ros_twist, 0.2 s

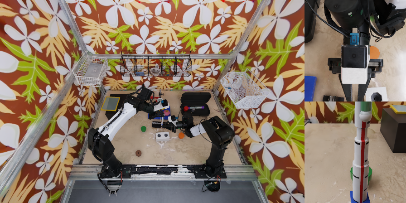R 282 -10 109, 1 99 -10, 100 -1 0, 8. L 282 1 257, 1 -77 -64, -100 0 -1, 14. Camera -125 60 896, 63 1 -78, 0 -100 -1

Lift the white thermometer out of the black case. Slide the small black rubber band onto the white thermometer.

right_twist: {linear: {x: -0.002, y: 0.001, z: 0.003}, angular: {x: 0.01, y: -0.01, z: 0.01}}
right_gripper: {position: 0.000}
left_twist: {linear: {x: -0.001, y: -0.005, z: -0.075}, angular: {x: 0.01, y: 0.01, z: 0.00}}
left_gripper: {position: 0.010}
